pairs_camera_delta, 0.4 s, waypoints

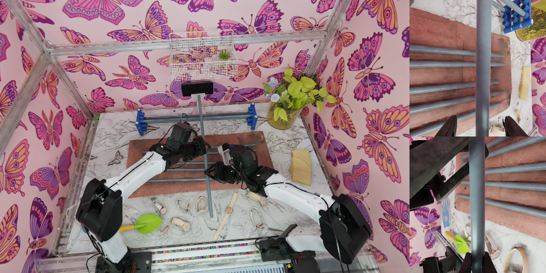R 14 141 859, -77 10 63, 63 33 71, 12. L -4 51 912, 58 0 82, 75 -39 -53, 50. Camera 943, -1 -56 -83

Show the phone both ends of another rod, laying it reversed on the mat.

R: position x=+1 y=+2 z=+2 rotation rx=-0.4 ry=+0.3 rz=-0.5 grip=-12 | L: position x=+0 y=+0 z=+0 rotation rx=+0.2 ry=+0.1 rz=+0.3 grip=-1
